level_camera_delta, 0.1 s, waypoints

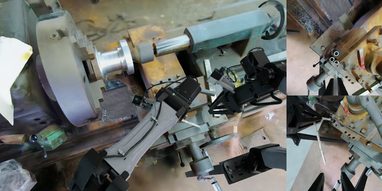R 241 615 230, -68 71 -17, 45 59 67, 29. L 68 663 229, -8 96 28, 36 -23 90, 7. Camera 893, 0 91 41, 100 0 0

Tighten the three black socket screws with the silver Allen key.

R500500500500500499501 L499497505502498500493
